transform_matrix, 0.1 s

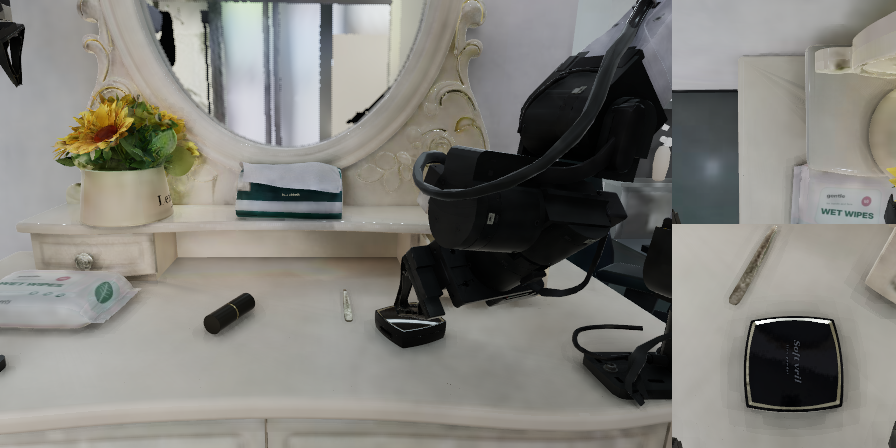R 47 -148 69, 67 33 -67, 43 -90 -2, 90. L 273 445 297, 44 0 -90, 1 -100 0, 92. Camera -414 -22 269, 97 -3 -25, -3 -100 1
right matrix: 0.609 0.430 0.666 0.047 0.278 -0.903 0.329 -0.148 0.743 -0.015 -0.670 0.069; gripper: 0.090
left matrix: 0.900 0.006 0.436 0.273 0.004 -1.000 0.005 0.445 0.436 -0.002 -0.900 0.297; gripper: 0.092

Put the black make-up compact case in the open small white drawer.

right matrix: 0.584 0.429 0.690 0.052 0.285 -0.903 0.320 -0.153 0.760 0.010 -0.650 0.065; gripper: 0.091
left matrix: 0.899 0.005 0.437 0.273 0.004 -1.000 0.005 0.445 0.437 -0.002 -0.899 0.297
